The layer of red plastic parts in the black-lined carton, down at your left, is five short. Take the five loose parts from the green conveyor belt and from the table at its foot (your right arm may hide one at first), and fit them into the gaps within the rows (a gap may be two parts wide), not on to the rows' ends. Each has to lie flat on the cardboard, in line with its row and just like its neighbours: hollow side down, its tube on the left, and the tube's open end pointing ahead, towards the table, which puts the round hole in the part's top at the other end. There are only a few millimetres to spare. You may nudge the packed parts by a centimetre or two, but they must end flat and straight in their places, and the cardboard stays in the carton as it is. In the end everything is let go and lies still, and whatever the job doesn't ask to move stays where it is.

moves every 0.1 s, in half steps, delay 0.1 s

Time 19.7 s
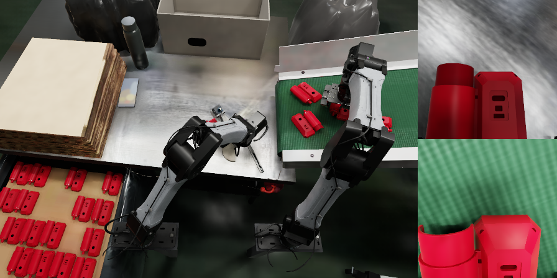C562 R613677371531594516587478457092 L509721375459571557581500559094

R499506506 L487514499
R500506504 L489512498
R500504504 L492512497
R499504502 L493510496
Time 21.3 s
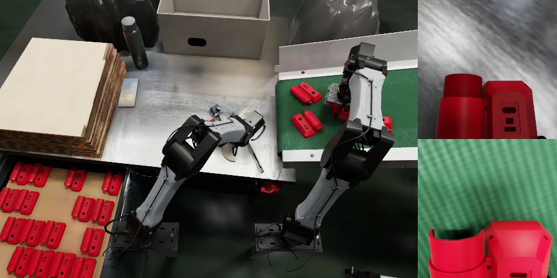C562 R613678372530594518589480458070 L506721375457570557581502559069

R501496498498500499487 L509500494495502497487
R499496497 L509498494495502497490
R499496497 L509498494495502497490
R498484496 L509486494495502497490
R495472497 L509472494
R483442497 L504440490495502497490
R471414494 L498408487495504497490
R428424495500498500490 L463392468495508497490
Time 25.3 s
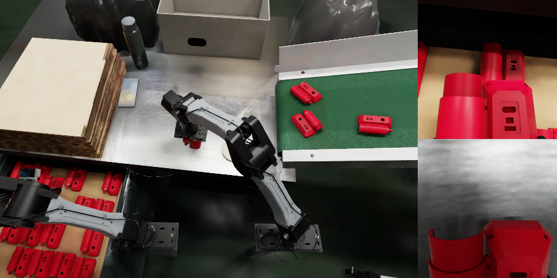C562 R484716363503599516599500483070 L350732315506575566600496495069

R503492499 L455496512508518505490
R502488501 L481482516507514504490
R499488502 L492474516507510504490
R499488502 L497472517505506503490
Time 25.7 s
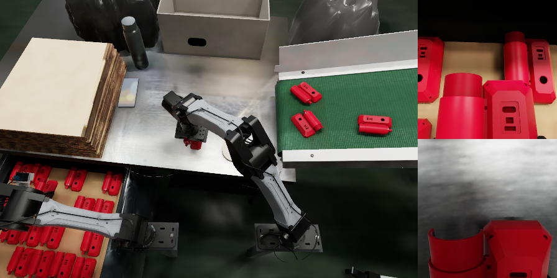C562 R485716362504599515598499482070 L345735315509574567599497490069

R500488500 L494472517505506503490
R499488502 L492472516507506504490
R499488502 L492472516507506504490
R499488502 L490476515504504505490
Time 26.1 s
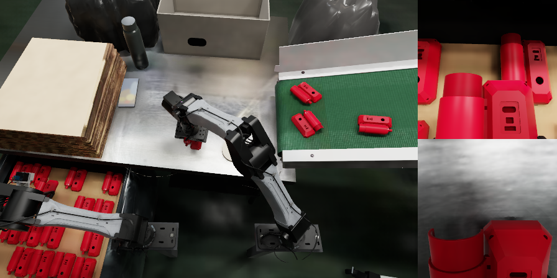C562 R485716362504599515598499482070 L345734315510574567599496489069

R499488502 L494482513
R499492502 L497488508
R499496502 L497490505
L497490505
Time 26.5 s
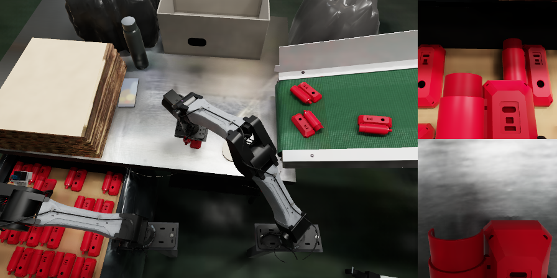C562 R485715363503599516598500482070 L344733315510573568599497489069

L495492504
L496492502
L496492502
L496494500
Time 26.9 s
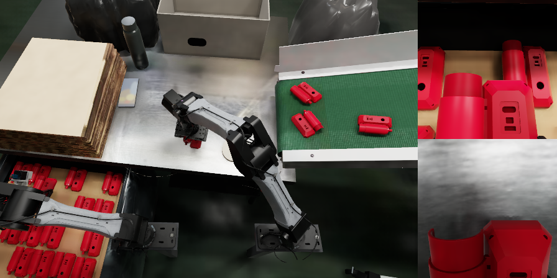C562 R485715363502599516598501482070 L344733316510573568599497488069

L496494500
L496494500
L496494500
L496494500
L496494500
L496494500
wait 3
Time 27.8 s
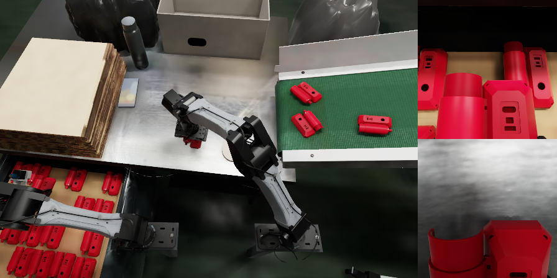C562 R485715363502599516598501482070 L344732316509573568599498488069

hold
L498510511
L495516520
L490534543
L486552560
L490558550
L494578551500496493490
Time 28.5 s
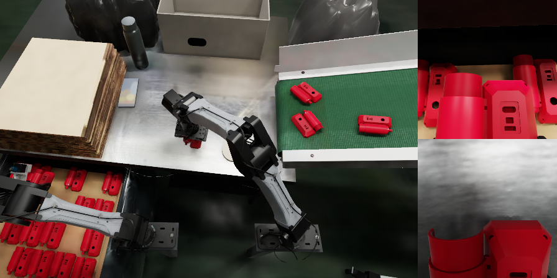C562 R485715363502599516598501482070 L341731323507573568599503486069

L497588547499494490490
L495582539499494490490
L496574533498496492490
L498566529498496492490
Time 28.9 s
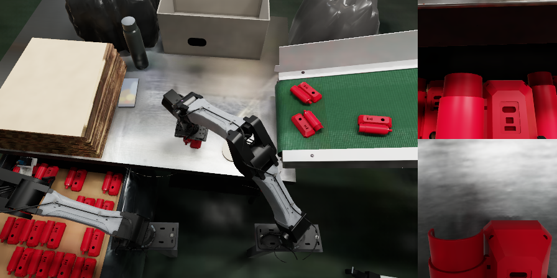C562 R485715363502599516598501482070 L340738332508572569599502487069

L502556515497496493490
L506552506497496493490
L509550496496496491490
L511550493496498491490
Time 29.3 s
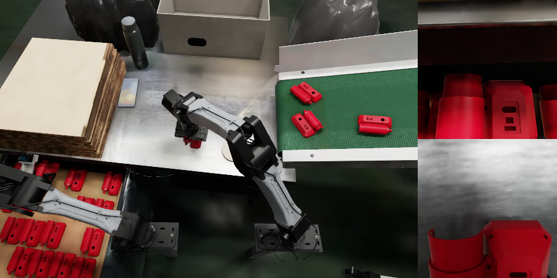C562 R485715363502599516598501482070 L338739335507572569599503488069

L511550493496498491490
L514550492496498491490
L515554495496498491490
L511546497
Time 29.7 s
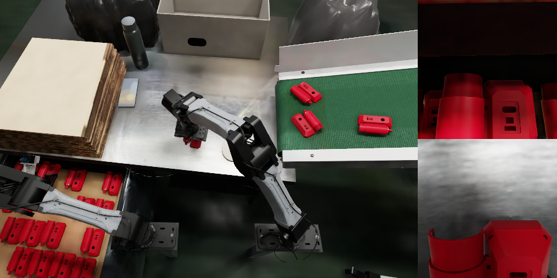C562 R485714363502599516598501482070 L339743335508572569599500488069

R501512498 L506538501
R501520498 L502528504
R501526498 L501526506
R503528495 L504520505
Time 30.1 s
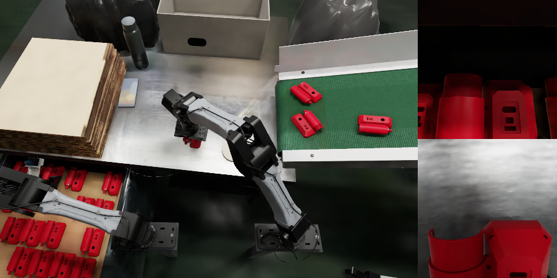C562 R484715363502598517598502482070 L340748335509572569599498489069

R507532493 L504518505
R507534493 L504518505
R507534493 L502520504
R507536493 L505522503
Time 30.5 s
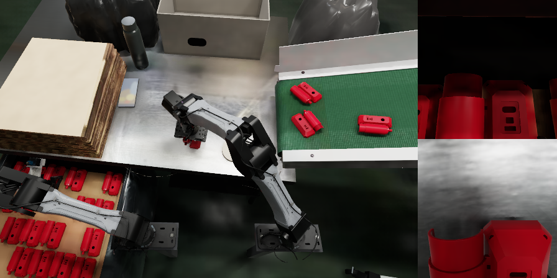C562 R484717364502599517598502482070 L340750335509572569599499489069

R507530493 L503518502
R506524494 L501512503
R506518494 L501508503
R507516493 L501506503
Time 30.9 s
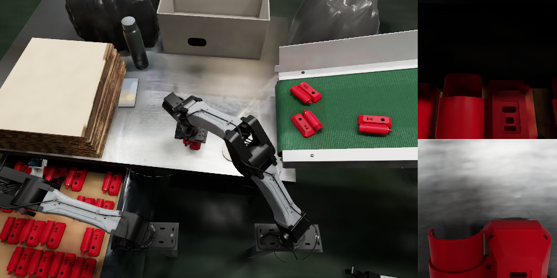C562 R484719364502599517598501482070 L340752335509572569599498489069

R507516493 L501506503
R507516493 L502506501
R507512493 L502506501
R505508496 L500506500
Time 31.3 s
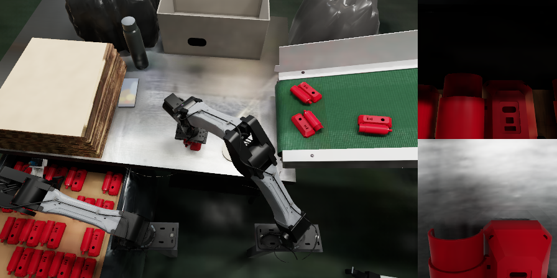C562 R485720363502599516598501482070 L340752336509572569599498489069

R502504497 L501504498
hold
hold
hold
R500500500498500499519 L498500499499500502514
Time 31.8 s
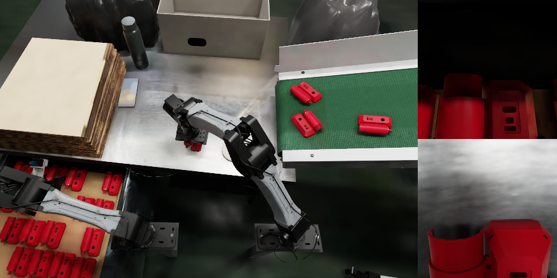C562 R485721363503599516598500482070 L341753336509572568599498489069

R500500500498500499519
R500500500498500499514 L500500500499500502496
R497498501 L501500498500500500488
R499498502 L503500499500500500495
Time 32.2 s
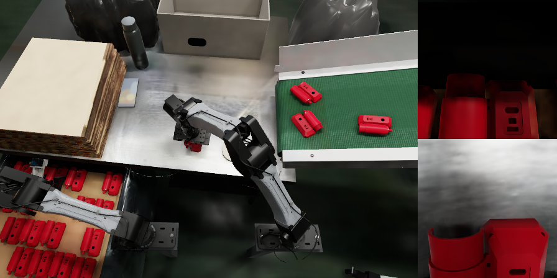C562 R485721363503599516598500482088 L340753336508573568599499489073

L504500498
L504500498
L504500498
L504500498501500498505
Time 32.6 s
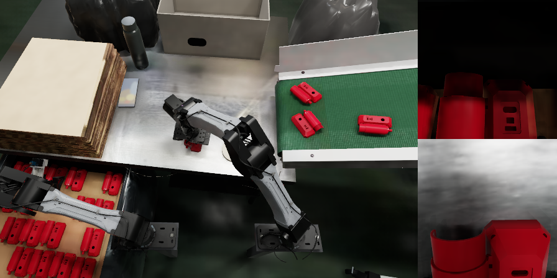C562 R485721363503599516598500482088 L340753336508573568599499489070

L504500498499500497505
hold
hold
hold
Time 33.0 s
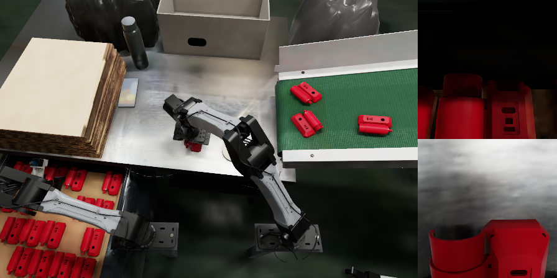C562 R485721363503599515598500482088 L340753336508572569599499489075

hold
R498486499 L496482500499500502500
R498474496 L489464503501500506500
R498444492 L489456503
R498418487 L489448503
R529398492504492498500 L485440505501500506500
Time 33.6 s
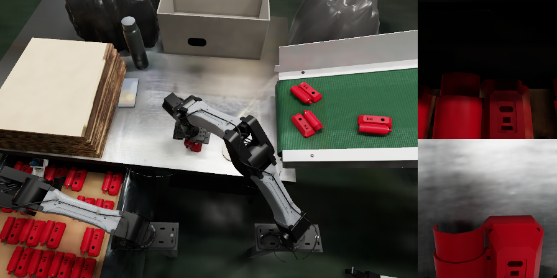C562 R485718363504599514598499482088 L341752336509573568599498489075

R558382498507488497500 L480434506504500509500
R593382506509478494500 L477428507504500509500
R622392517511474490500 L476426509505500510500
R637410522510470487500 L476428497505500508500
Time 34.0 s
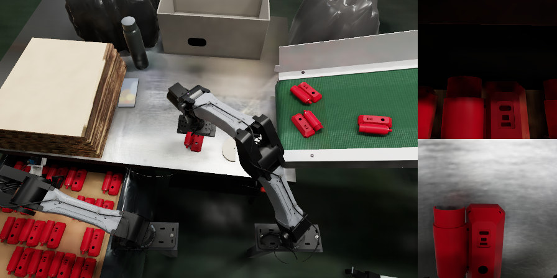C562 R495703364504599516599498488088 L341748335510573567599497489075

R637424522510466485500 L476432485503500507500
R630428522511462483500 L480424457504502505500
R627426520511460483500 L476414429504500505500
R626424522511458483500 L492400403505500508500
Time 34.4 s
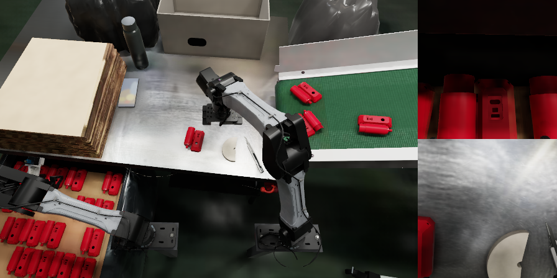C562 R515695368507598518600493499088 L342745332512574566599494488075

R627422520511458483500 L514390394505502510500
R627424520509458482500 L567396438505506510517
R627426515508458479500 L605406483505508510517
R624428516508458479500 L625420519505508510508
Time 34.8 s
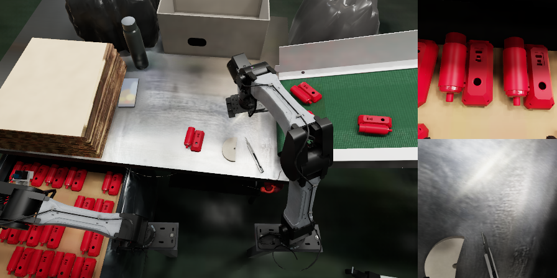C562 R536686373510597522598486514088 L348734316511574567599493492087

R623424518510458480500 L615426539505508515500
R621418521510458480500 L602428540504506519500
R619410525512460481500 L596430539506502520500
R616408525512458481500 L597432537506500518500
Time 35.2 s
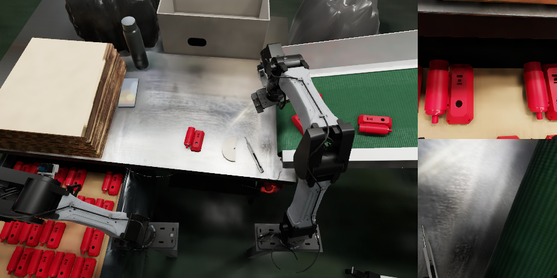C562 R557679377515596524594479528088 L374724319516574566599491486091

R614412521510458480500 L597436537505498515500
R600424517506460483500 L599438538506498513500
R585440515504464486500 L602442537504498512500
R556464512500470488500 L606446538505496510500
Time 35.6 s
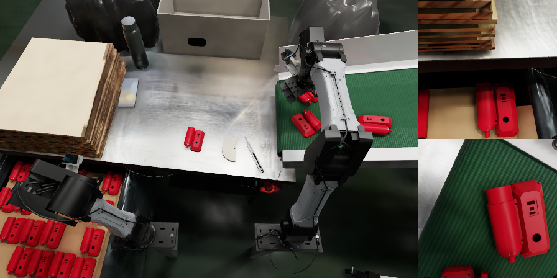C562 R580664382520592532585467540088 L398715324515574565598495483091

R534484509498474492500 L609450540505496508500
R511496505498480496500 L611456541506494506500
R497494505500486500500 L610460543504492505500
R492492505502490501500 L609464544503488502500
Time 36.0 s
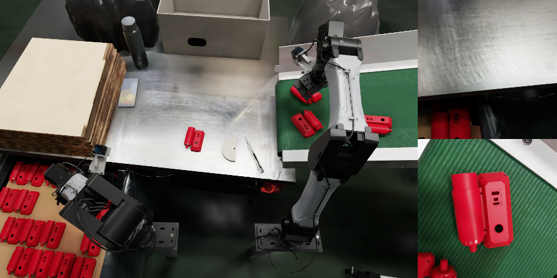C562 R586663382521593532580465549088 L422710329516575564598498478091

R491492506503494502500 L608466546503486502500
R491494506 L606472549504482500500
R491496506 L602476552504478500500
R494496506 L599476557506474499500
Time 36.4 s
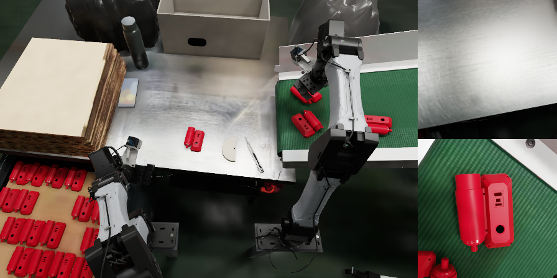C562 R586663382520593532580466550088 L443708333519577561596499472091

R497496505 L596474565510472499500
R500496504 L597470572514470500500
R500496504 L600462581517468499500
R500496504 L595450590523470498500
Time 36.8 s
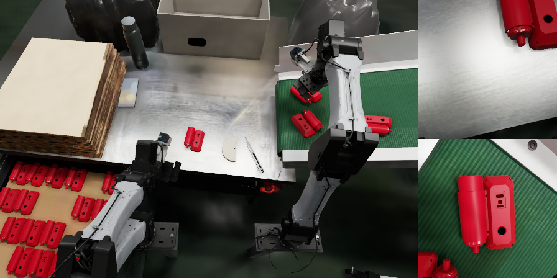C562 R585663382519593532580466550088 L467712336517583553595500470091

R501496503 L591436596530470493500
L571434587532474490500
L554442572528478489500
L531448557525482490500
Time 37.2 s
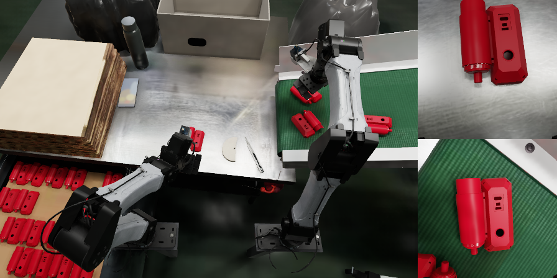C562 R585662383519592533580466550088 L479710343512581557597503476091

L518452547522486490500
L512454541521490492500
L513456539520494491500
L516456536520496491500
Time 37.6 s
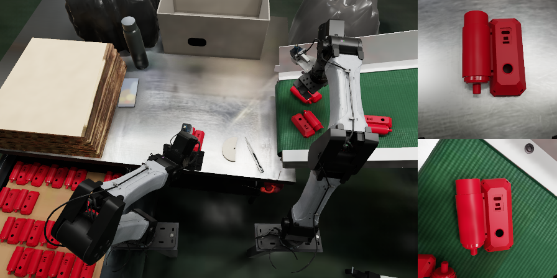C562 R585662383519592533580466550088 L479709344509581558598503480091

L517456537520496491500
L515462533517498492500
L511472524513498494500
L505486510507500497500
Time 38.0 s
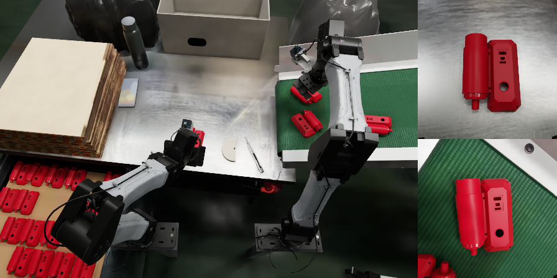C562 R585662383519592533580466550088 L481705348511576564598501482091

L501494503
hold
hold
R501512506496500500500 L503510507
R504526512493500500500 L506522518503500499500
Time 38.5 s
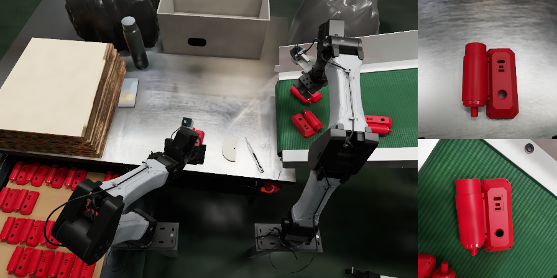C562 R585662383519592533580466550088 L481704349511575565598501482091

R507552526487500502500 L510546532
R510574537482500503500 L511564540
R509582539481500504500 L509564539503500499500
R509578527479500503500 L506548539
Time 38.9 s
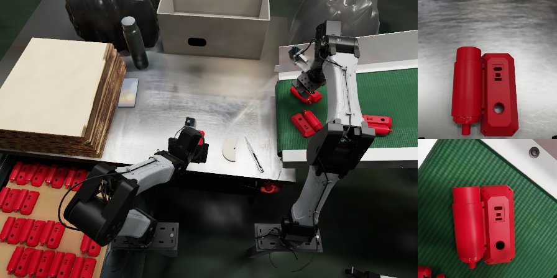C562 R586670388518594528580469552088 L484712354511575565598502482091

R510560518482500503500 L506536536507502497500
R510546514485502505500 L504532531
R508542510485502505500 L505528526
R506542501483500504500 L505522522
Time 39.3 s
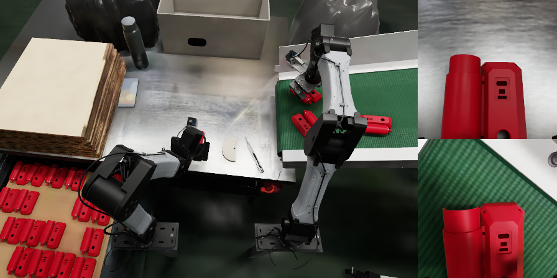C562 R587676391517596524580472553088 L485717358511574567598501483091

R503540499483500504500 L504518519
R502538497483500504500 L500520514
R504538498486500503500 L500524512
R504540498485500505500 L498526511
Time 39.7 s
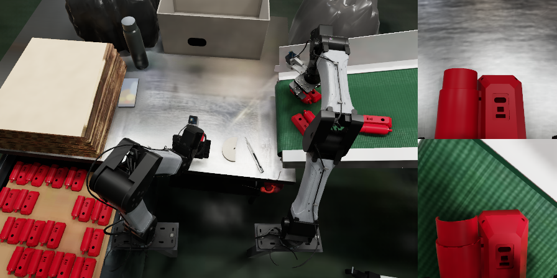C562 R587679392517596521580475554088 L486718362512572568598501483091

R505540496483500504500 L499526509
R504536498486500503500 L497522505
R501532494487500502500 L497518501
R501526491489500503500 L497516498
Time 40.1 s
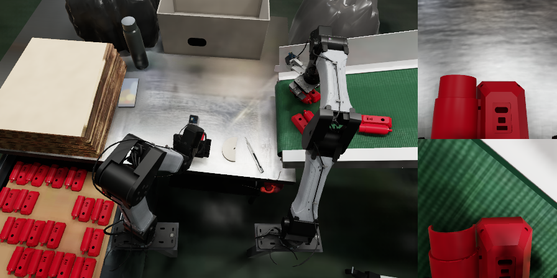C562 R588681393516597518580476555088 L486720363512572568598501482091

R501524491489500503500 L497516498
R500524493489500503500 L495516497
R500524493489500503500 L495518497
R501520494492500502500 L496516495
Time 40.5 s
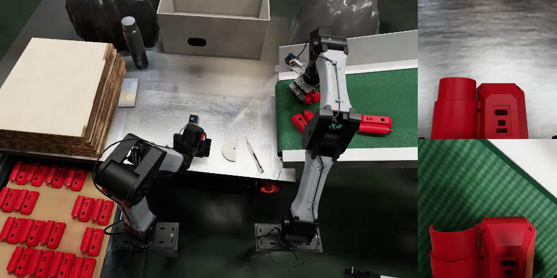C562 R588682392516597516580478555088 L486720363512572568598501482091

R500514496 L498510496
R501504498 L499506494
L498506496
L498506496
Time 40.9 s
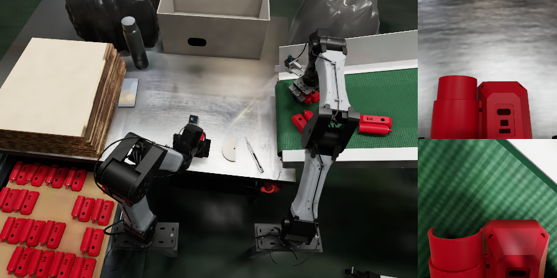C562 R588684391515598514581480556088 L486721363512573568598501481091

L498506496
L498506496
L498506496
L498506496
L498506496
L499506494
L498506496
L498506496
L499506494
L499506494
L499504494
L499506494
L499506494
L499504494
R500502500 L499504494
R501506498 L499504494
R503508499 L499504494
R503510499 L499504494
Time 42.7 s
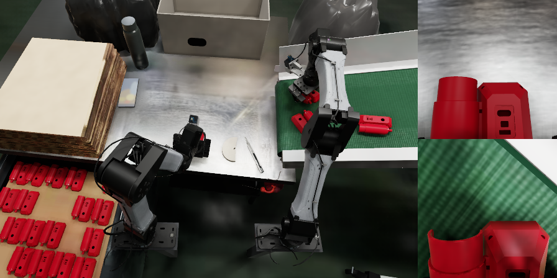C562 R588684392515598514580480556088 L486721364512572568598501481091

R503512499 L498504496
R500500500 L498504496
L498504496
L498504496
L498504496
R500500500500500500494 L498500496499498502490
R500498500500500500494 L499496497500498500490
R500498500500500500471 L501496498500500500469
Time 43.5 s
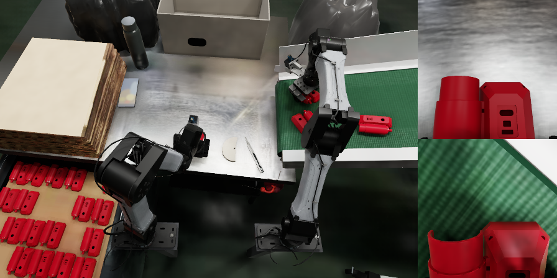C562 R588684392515598514580480556082 L485721364510572568598502483082

R500498500500500500474 L501496498499500497474
R499500497500500500486 L504496498499502497486
R499500497500500500487 L507496497499502497487
R499500497500500500487 L507496497499504497487
L507496497
L506496499
R497486498 L507482497
R494474499504500498490 L507468497
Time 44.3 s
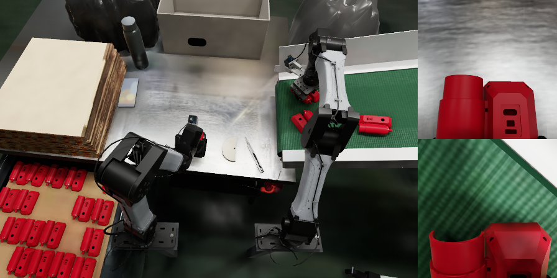C562 R588684392515598514580480556070 L485721364510573568599502483070

R480446497510500499490 L499434497
R472422496515502498490 L492402502
R433428487518508502490 L448398512507502497490
R395442475518512504490 L412398528515500495490
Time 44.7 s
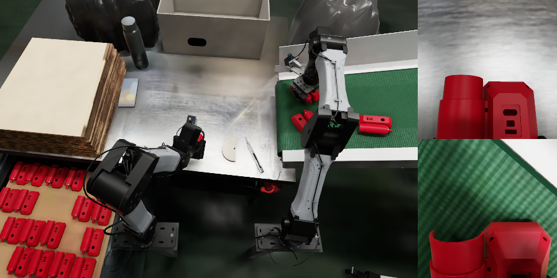C562 R586681391515598515581479555070 L482717359510578562598501482070

R371472465515518507490 L379424528517502496490
R368492470515522510490 L374444521515506498490
R377510478515528510490 L377456513516512501490
R382520481514532511490 L382454512518516502490
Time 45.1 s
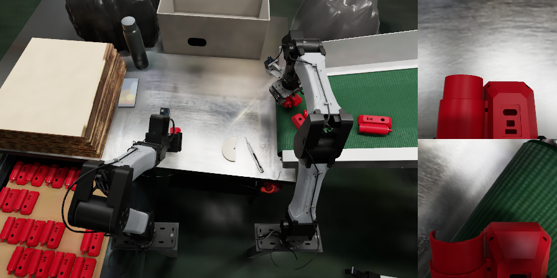C562 R563682383512598514584483552070 L456711360506579561600499492070

R381518483516532512490 L386448502522520502490
R378512483518532513490 L386446490524520503490
R378508481518532513490 L399446465525522506490
R377508482518532513490 L410452444524522508490
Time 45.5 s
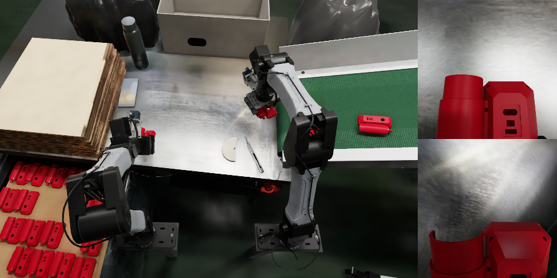C562 R543691377510599512589486543070 L434710355507579560600495495070

R376512480517534515490 L430458419522522509490
R374516478514534516490 L441464405522522509490
R374520478511534516490 L451474397521522511490
R373528477508532517490 L454482396520524513490
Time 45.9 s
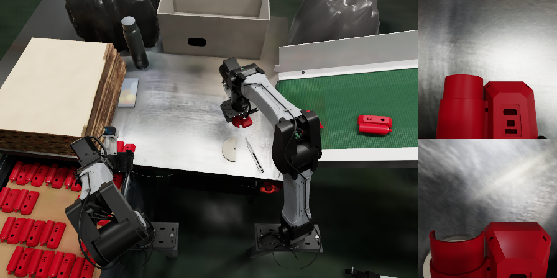C562 R525694373507599515594489534070 L421708339507578562600493497070

R373542477505532515490 L447496403518526513490
R372552475500532514490 L438508410519526514490
R369550475500532514490 L421524430518526516490
R366540480504532517490 L401526448521526523490
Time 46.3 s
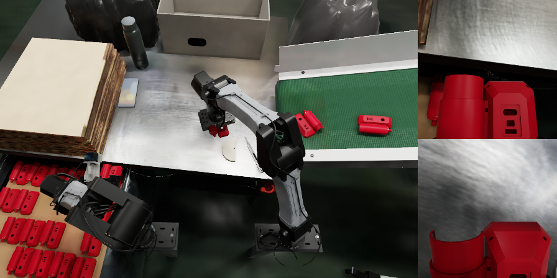C562 R505702366504599514597493523070 L412713319510578562599487499070

R387540489505528515490 L380532470521526530490
R408550492505526515490 L367542479519522533490
R447548502504520509490 L371542488518518532490
R470542510505514508490 L376540491515514533490
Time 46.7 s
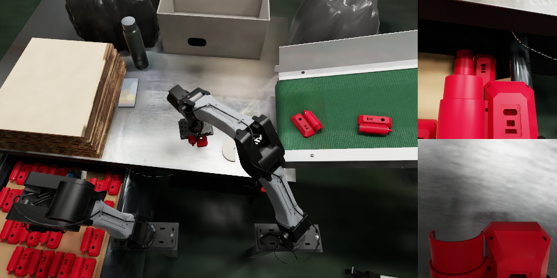C562 R488710361500599514599498514070 L398724310516575564599485494070

R485526512504510505490 L396524497513510532490
R492514509505506503490 L415512501513508529490
R494510506503504502490 L442498506511506524490
R497510505 L455490508511506521490
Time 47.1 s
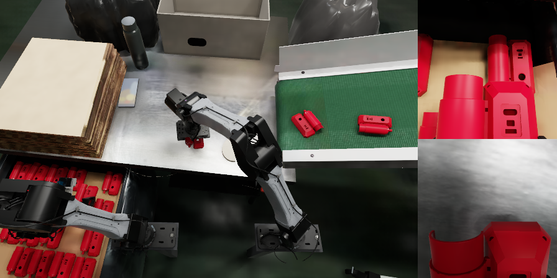C562 R485714362498599515599500510070 L386731308514575565599489491070

R498506503 L466484509511504521490
R498506503 L469482509512504519490
R498504503 L469484509510504518490
R499506502 L469484509510504518490
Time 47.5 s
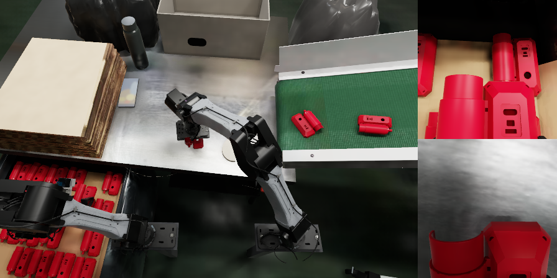C562 R485714363497599516600501509070 L385732308514574566599491489070

R502504501 L471486508508502517490
R502504501 L478488505507502511490
L487492502503500507490
L493494500
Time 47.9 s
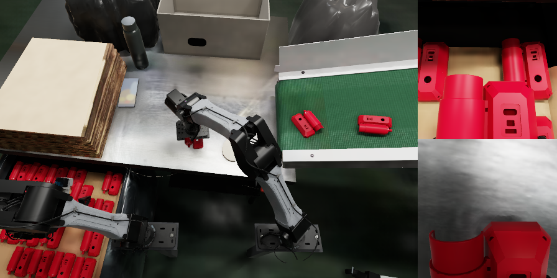C562 R485715363498599516600501509070 L381730309510572568599498488070

L497496501
hold
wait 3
L499506513
L497514524
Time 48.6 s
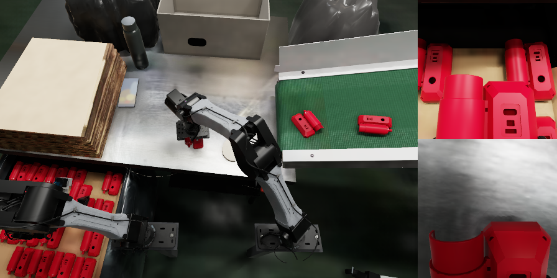C562 R485715363498599516600501509070 L381730309509572568599499488070

L493532545
L496548563
L500554561
L501564562500496493490
